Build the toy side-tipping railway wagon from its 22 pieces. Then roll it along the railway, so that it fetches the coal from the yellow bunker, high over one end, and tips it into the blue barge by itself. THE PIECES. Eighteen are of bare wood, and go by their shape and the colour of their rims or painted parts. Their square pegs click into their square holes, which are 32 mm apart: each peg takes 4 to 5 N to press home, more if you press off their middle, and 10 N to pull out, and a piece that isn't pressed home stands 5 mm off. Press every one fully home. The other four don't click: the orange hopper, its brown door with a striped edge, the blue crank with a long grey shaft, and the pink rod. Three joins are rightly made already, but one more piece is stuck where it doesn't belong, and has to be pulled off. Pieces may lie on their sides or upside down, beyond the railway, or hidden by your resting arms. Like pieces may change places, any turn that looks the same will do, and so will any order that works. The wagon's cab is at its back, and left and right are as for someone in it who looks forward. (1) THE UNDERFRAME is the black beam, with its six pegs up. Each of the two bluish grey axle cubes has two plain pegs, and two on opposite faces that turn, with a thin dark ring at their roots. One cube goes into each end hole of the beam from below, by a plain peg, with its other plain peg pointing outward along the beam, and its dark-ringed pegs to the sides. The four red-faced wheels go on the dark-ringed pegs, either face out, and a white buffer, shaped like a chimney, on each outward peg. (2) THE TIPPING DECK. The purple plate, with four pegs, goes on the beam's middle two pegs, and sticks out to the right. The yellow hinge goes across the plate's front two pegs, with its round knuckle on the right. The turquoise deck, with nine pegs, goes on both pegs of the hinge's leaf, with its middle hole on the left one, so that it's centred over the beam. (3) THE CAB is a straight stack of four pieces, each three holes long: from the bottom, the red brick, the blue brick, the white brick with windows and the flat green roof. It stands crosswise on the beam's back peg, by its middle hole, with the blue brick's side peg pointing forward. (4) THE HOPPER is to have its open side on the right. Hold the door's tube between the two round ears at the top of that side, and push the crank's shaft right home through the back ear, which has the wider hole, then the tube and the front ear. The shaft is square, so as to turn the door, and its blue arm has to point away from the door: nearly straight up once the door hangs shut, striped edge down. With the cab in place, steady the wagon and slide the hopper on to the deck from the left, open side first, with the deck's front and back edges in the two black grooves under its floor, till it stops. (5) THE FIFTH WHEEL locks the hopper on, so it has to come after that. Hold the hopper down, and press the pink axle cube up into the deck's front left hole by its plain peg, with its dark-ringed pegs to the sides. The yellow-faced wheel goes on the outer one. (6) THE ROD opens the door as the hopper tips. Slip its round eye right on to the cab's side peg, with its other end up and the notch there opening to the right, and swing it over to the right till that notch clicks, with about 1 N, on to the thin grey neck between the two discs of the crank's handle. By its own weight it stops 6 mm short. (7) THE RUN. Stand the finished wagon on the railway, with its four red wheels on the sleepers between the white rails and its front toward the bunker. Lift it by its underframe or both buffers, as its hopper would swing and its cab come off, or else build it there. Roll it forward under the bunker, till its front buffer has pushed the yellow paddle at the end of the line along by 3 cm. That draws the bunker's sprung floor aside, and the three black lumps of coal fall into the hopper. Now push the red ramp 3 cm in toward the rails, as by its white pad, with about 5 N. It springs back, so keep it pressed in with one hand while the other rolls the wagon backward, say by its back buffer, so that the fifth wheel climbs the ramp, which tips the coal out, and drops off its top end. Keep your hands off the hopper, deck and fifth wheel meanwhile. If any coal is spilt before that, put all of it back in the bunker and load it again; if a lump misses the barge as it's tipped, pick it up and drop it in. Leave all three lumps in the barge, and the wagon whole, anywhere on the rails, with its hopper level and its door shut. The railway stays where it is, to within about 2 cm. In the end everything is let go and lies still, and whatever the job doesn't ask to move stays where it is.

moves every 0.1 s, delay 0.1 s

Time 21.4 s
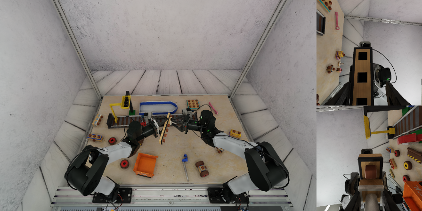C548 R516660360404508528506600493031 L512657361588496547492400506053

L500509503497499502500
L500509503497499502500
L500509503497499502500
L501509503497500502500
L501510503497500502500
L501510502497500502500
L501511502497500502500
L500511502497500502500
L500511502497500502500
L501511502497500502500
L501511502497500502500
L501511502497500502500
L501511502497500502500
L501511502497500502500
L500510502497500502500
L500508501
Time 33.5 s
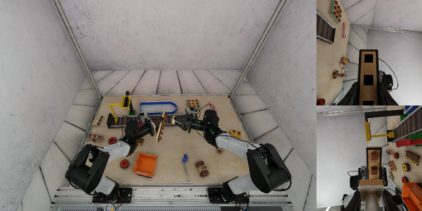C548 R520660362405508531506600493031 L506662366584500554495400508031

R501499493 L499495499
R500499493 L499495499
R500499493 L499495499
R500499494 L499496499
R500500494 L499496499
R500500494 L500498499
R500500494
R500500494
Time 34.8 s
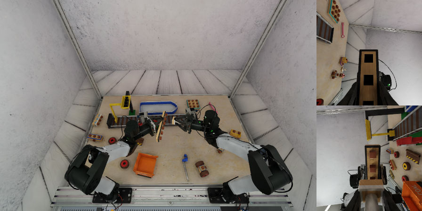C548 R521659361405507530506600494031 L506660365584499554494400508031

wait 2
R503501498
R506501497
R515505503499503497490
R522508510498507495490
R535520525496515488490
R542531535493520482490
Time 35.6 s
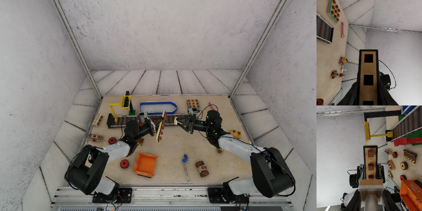C548 R525660361406510533508599493030 L506660365584499553494400508031

R552543540490525475490
R560548542489527469490
R569553531486525464490
R575558520483523460490
R579561503478518458490
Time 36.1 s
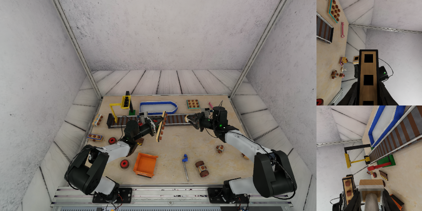C548 R545673373427540555532592476031 L506660365584499553494400508031

R581562489474514457490
R582556471470509457490
R582549458468505458490
R579538443465499460490
R576529433462496462490
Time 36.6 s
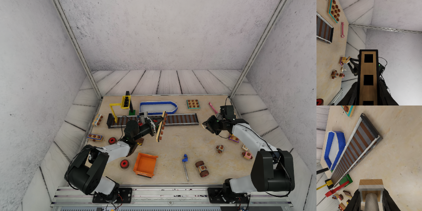C548 R574689369465581548563558448031 L506660365584499553494400508031

R566522430461493468490
R557517429462491472490
R542519441468491480490
R531521453474492485490
R519520470482495491490
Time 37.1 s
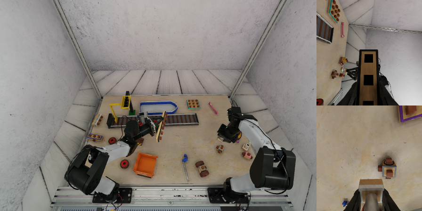C548 R595694349493599513579514440031 L506660365584499553494400508031

R512520479487497494490
R508516485491499496490
R507511489493500497490
R507508492494501497490
R506507493494501497490
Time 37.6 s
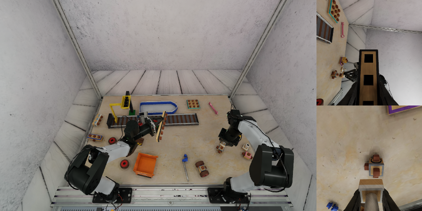C548 R597698344497600505582505443031 L506660365584499553494400508031

R506507492494501497490
R506507492494501498490
R506507492494501498490
R505507492494501498490
R505507492494501498490
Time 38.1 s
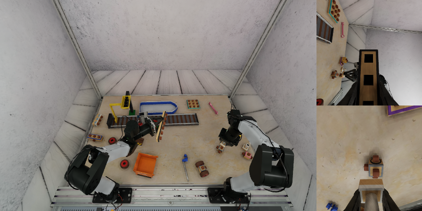C548 R598698345498600506582505443031 L506660365584499553494400508031

R505507492494502498490
R505507492494502498490
R505507492494502498490
R505507492494502498490
R505507491494502498490
R504506492494501498490
R503504494496501498490
R502502495497501499490
R502501496497501499490
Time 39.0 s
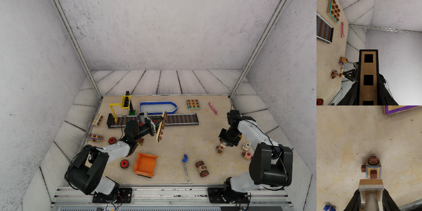C548 R599699344499600503582503443031 L506660365584499553494400508031

R501501496497501499490
R501501496497501499490
R501501496497501499490
R501501496497501500490
R501501496497501500490
R501501496
R501500497
R501500497
R501504497
R501507497
R501509496
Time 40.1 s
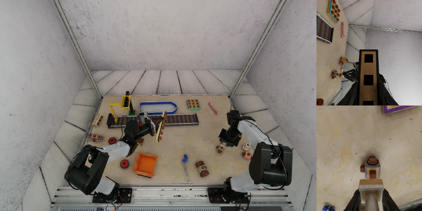C548 R599700344499600502582502443031 L506660365584499553494400508031

R502510497
R502510499
R502508500
R502508500
R502507500
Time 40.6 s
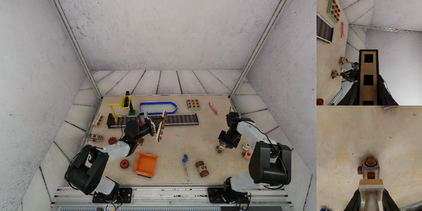C548 R599703343499600501582501442031 L506660365584499553494400508031

R502506500
R501504500
R501502500
R501502500
R501502500
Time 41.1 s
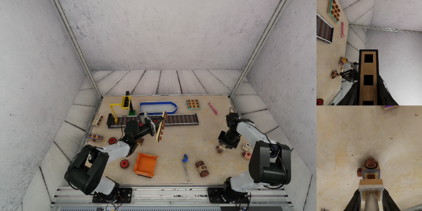C548 R599704343499600501581502442031 L506660365584499553494400508031

R501502499
R501502499
hold
hold
R501501499
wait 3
R500502499
R499504499
R499506500
R499507500
R499505501
R499503501
R499502501
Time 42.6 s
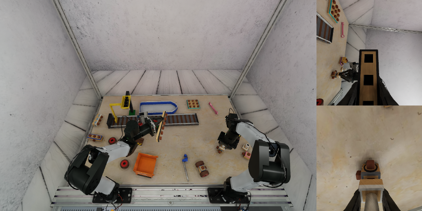C548 R599706343499600501581501442031 L506660365584499553494400508031

hold
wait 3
R500501500500499500490
R500503499
R500506497499499500490
R499507496498499500490
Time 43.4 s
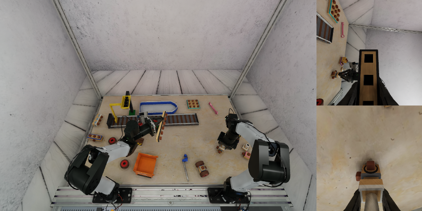C548 R599707343499600501581501442031 L506660365584499553494400508031

R499510493496499500490
R498513490495499501490
R497516486493499501490
R496517481491499502490
R497516482491499501490
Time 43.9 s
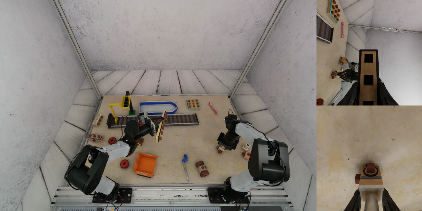C548 R599709342499600500581501442031 L506660365584499553494400508031

R499516483492499500490
R498516485493499501490
R498516487493499501490
R497516486493499501490
R496516485493499502490
R497511489495499501490
R499507493497499500490
R499503497499499500490
R500499501501499500490
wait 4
R500498502
R501497502501500500490
R501497502
R500497503
R500497503
R500497503
R500497503
R500497503
R500497503
R500497503
R500497503
R500497503
R500497503
R500497503
R500497503
R500497503
R500497503
R500498502
hold
hold
hold
R500496500 L497494504
R500493500 L495489507500499499490
R500484500 L489475514501496499490
R499477499 L483461520502494499490
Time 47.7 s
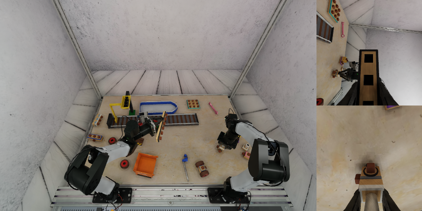C548 R599707344500600502581501442031 L506660365585499553494401508031

R490473502500495500490 L473449526502491499490
R480472505499490500490 L467447526501489499490
R459478510498480500490 L463458523497489501490
R444483514497473500490 L462469520494489502490
R430491512496467500490 L468483516492491502490
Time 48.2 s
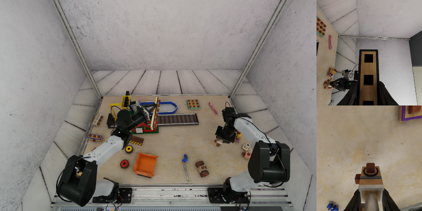C548 R592697350500600506588503452031 L495639374577492563490400500031

R424498509495465499490 L476492512492493502490
R421500500495464498490 L487500507493496502490
R421500496496465498490 L493502505494498501490
R422500487496466498490 L495500504497499501490
R424501482496467498490 L495496503
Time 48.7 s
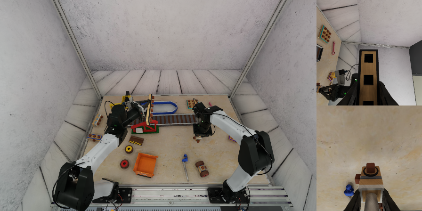C548 R558694354497600505600503499031 L489636377573498568492400506031

R432506477496469497490 L495494503
R439511474497472497490 L495493503
R459519477497480497490 L495493503
R473524483497486497490 L496492503
R487523493498492498490 L496492503
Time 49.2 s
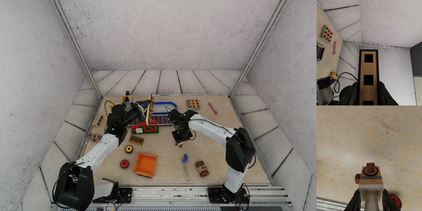C548 R531695346497600502593502536031 L489637377573499568492401507031

R496523498498496498490 L496492503
R501519498498497498490 L496492503
R503515497498498498490 L496492503
R504513496498498498490 L497494502
R503512496498498498490 L498498501
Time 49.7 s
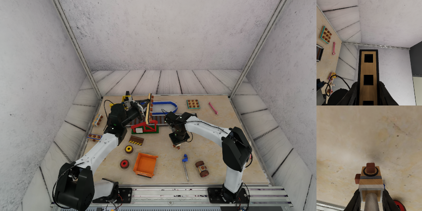C548 R529699346497600502592502539031 L488635377572498569492400506031

R504511496498498498490
R504510496498498498490
R504510496497499497490
R504510495497499497490
R504509496498499498490
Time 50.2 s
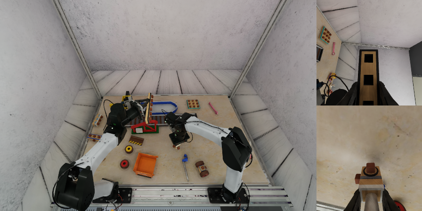C548 R529699346497600502592502540031 L488635378572499569492400506031

R503509497498499498490
R504509497498499498490
R504509496498499498490
R504509496498499498490
R504509496497499497490
R504509496497499497490
R504509496498499497490
R503509496498499498490
R503509497498499498490
R503509497498499498490
R504509496498499498490
R504509496498499498490
R504509496498499498490
R504509496497499498490
R504509496497499497490
R503508496498499498490
R503508496498498498490
R503514497498499498490
R503518497498499498490
R502520497498499498490
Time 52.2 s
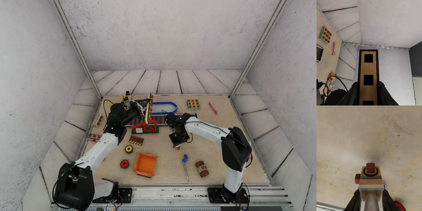C548 R529700346497600502592502540031 L488635378572499569492401506031

R502519498498499498490
R501518498498499498490
R501517498
R501515498
R502515497
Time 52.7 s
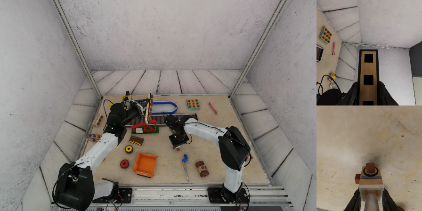C548 R529705346497600502592502540031 L488635378572499569492401506031

R502515497
R502514497498499498490
R502512497498499498490
R502510497498499498490
R503509496498499498490
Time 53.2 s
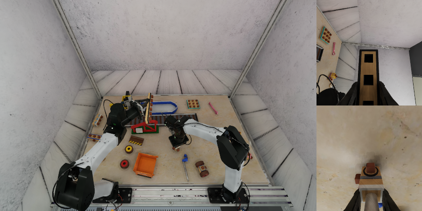C548 R529707346497600502592502540031 L488635378572499569492400506031

R503508496498499498490
R503509496498499498490
R503508496498499498490
R503508496498499498490
R503508495497499498490
R503508496498499498490
R503508496498499498490
R503508496498499498490
R503508495497499498490
R503508496497499498490
R503507496498499498490
R503506496
R502505496
R502505497
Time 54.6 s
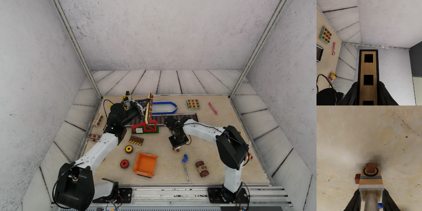C548 R529708346498600501592501540031 L488635378572499569492400506031

R502504497
R502504497
R502504497
R501504497
R501504497
R501503498
R501503498
R501504498499499499528
R501504497499499499528
R501504497499499499525
R501504497
R501503498
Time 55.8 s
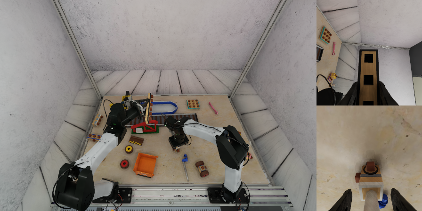C548 R529708346498600501592501540057 L488635378572499569492400506031

R501503498
R501503498
R501503498
R501503498
R501503498
R500502498
R500502499
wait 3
R500497500
R500494500
R500485500
R500477500
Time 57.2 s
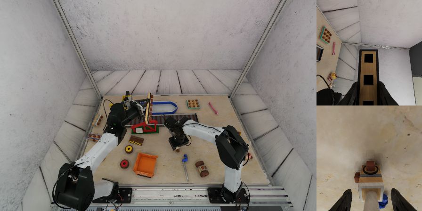C548 R529709345499600500591501540057 L488635378572499569492400506031

R499466501
R498459501
R502456498
R505454494
R515452482503501501500
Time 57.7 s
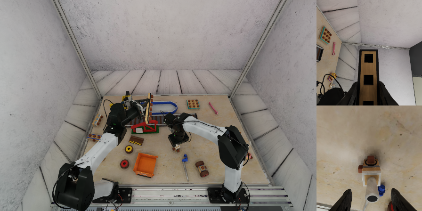C548 R529701346500600499591500541057 L488635378572499569492400506031

R523451473505502502500
R538457457509504504500
R551468446510506503500
R559487441511508504500
R558498446514509505500
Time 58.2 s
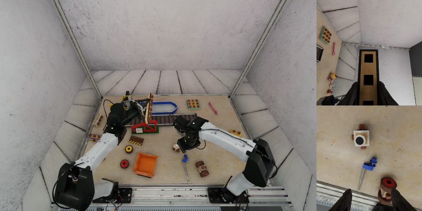C548 R541688330498600506591500540057 L488635378572499569492400506031

R553513456514509506500
R546520465514509507500
R531519480511509507500
R519515489509508506500
R506505500507506505500
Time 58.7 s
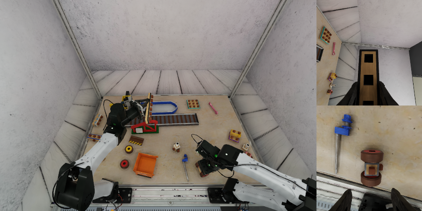C548 R563696310495598518594499534057 L488635378572499569492400506031

R500500504506505504500
R497496506504504504500
R497495505504503504500
R498496504503503503500
R498496504503503503500
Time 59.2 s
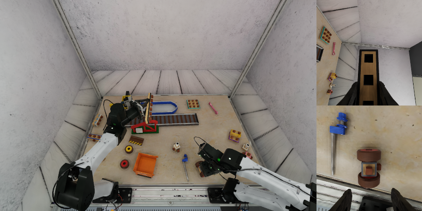C548 R564697309494598521595499532057 L488635378572499569492400506031

R498496504503503503500
R498496504503503503500
R499496504503503503500
R499496504503503502500
R499497503503502502500
R499497503502502502500
R499497502502502502500
R499497502
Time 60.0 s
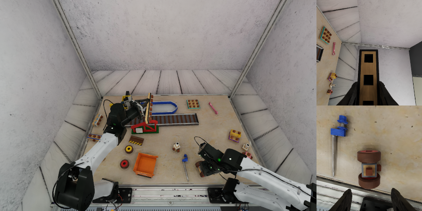C548 R564697310493597522595500531057 L488635378572499569492400506031

R499497502
R499497502
R499497502
R499498502
R499498502
hold
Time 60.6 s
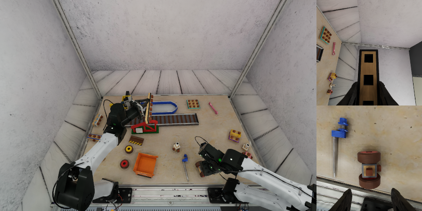C548 R564697310492597523595501530057 L488635378572499569492400506031

hold
hold
R499508502500500500482
R498515504500500500482
R498518504500500500489
R497517504
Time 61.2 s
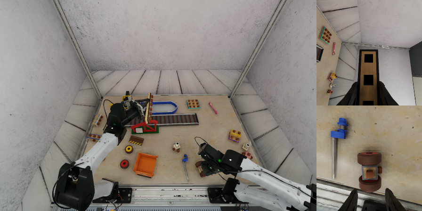C548 R564699310492597524595501530040 L488635378572499569492400506031

R496513505
R497512505
R497510505
R498508504
R498508503
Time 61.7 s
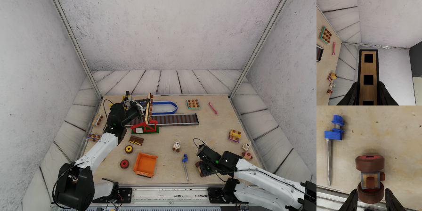C548 R563704311492597524596501529040 L488635378572499569492400506031

R498508503
R499509503500499501500
R499507502
R499504501
R499502500
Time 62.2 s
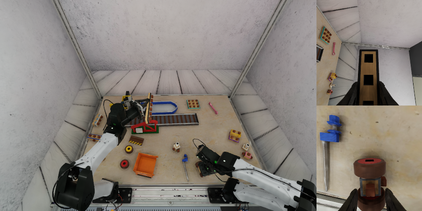C548 R563707312492597524596501528040 L488635378572499569492400506031

R499501500
hold
hold
hold
hold
hold
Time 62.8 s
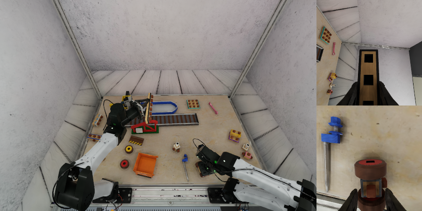C548 R562707313491596525596501529040 L488635378572499569492400506031

R500502499
R500501498
R500501498
R499501498
hold
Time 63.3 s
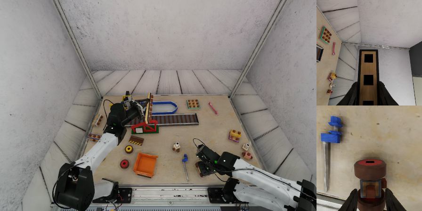C548 R563707313491597525595501530040 L488635378572499569492400506031

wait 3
R500501499500500500461
R500501499500500500461
R500500500500501500482
R500500500500501500489
R500500500500501500489
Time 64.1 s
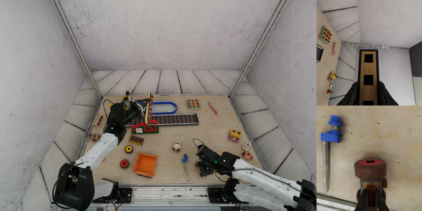C548 R563707312491597524595501530013 L488635378572499569492400506031

R500500500500500500489
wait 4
R500497500
R500493500
R500485500 L503507497500501503490
R499476500 L506515494500502506490
R490468502498504505490 L514534485501507515490
R482464504496507510490 L520553477501511522490
R469466507491513519490 L526573465501517528490
R458468509486517526490 L529583457501520532490
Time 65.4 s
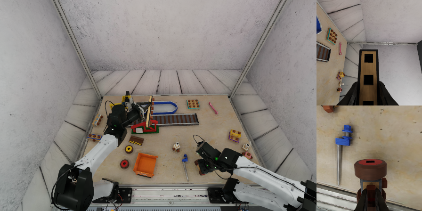C548 R559699313487597522596507527013 L490642374575506566505400503031

R447466514482520533490 L526585449503524533490
R437460519481521539490 L523582443505527533490
R432451526480521543490 L517579437507530531490
R431444530479520546490 L514578433507532529490
R435435535477517547490 L511571431508534525490
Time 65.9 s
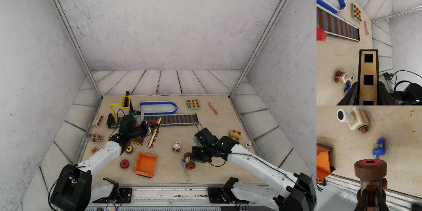C548 R542689320457590509590544494013 L499669356584533543541409490031

R439429537477514548490 L509563431509536522490
R449425537478510546490 L511541442514538516490
R457424535479506544490 L514522451518539510490
R469434527483502537490 L519499465523539502490
R477444519488499530490 L524483476526540497490
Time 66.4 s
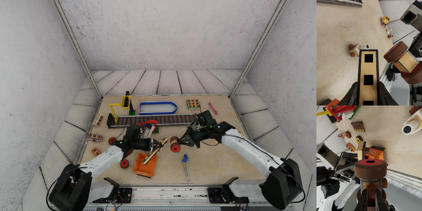C548 R525670336420560501554574460013 L503685336587548515549425456031

R485460508494497520490 L526473483527538492490
R489469503498496514490 L525471484526536490490
R493479501500497509490 L519477483520530491490
R495484502500498506490 L514484483514524492490
R496487502501498504490 L508492485507516495490
